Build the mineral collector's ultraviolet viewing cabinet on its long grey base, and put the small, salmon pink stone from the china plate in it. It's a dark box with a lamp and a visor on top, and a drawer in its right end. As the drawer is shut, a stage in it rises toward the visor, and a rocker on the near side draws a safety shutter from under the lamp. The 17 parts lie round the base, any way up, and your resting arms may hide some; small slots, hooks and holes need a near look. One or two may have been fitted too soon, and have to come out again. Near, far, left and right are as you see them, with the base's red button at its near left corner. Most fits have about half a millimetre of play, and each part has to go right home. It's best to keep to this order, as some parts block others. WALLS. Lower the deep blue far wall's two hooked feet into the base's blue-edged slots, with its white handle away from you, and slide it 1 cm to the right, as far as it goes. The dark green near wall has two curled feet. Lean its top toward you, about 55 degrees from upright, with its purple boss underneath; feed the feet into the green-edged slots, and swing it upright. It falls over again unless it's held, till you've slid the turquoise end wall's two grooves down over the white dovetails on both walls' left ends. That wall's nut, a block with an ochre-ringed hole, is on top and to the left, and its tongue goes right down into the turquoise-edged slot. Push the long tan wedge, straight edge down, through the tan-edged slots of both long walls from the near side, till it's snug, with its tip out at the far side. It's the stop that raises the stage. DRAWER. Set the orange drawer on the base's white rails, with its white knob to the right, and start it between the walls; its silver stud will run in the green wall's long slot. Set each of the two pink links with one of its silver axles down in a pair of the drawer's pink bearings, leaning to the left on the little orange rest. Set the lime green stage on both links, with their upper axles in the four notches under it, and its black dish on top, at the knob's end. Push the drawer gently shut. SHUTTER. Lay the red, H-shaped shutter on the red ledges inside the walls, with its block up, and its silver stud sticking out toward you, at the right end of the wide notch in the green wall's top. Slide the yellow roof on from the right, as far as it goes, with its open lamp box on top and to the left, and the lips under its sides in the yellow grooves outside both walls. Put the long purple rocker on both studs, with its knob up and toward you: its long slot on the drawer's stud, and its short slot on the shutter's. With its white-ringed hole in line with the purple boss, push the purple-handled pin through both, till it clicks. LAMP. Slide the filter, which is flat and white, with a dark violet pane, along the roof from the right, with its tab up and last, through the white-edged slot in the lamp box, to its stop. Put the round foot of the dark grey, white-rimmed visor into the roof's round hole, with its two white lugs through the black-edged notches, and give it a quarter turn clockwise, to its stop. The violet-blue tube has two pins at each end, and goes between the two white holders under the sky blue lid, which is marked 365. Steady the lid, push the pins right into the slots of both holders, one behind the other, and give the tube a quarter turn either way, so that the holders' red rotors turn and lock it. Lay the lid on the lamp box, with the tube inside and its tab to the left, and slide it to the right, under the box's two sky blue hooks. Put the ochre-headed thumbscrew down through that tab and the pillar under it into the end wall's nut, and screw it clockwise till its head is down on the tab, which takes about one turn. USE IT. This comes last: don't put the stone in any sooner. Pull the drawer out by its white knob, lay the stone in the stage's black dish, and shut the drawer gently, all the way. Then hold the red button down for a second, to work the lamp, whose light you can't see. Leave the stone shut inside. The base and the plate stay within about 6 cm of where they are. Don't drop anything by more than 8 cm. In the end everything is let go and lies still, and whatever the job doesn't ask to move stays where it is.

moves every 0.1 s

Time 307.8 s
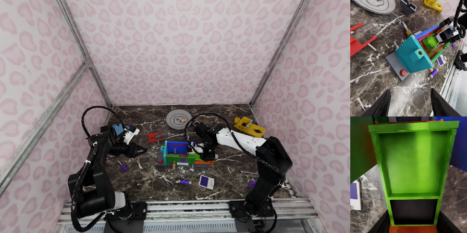C549 R540708347499600507506494600056 L456681344578557525560444442058

R500501497493499500490
R500501498494499500490
R500501499495500500490
R500501499496500500490
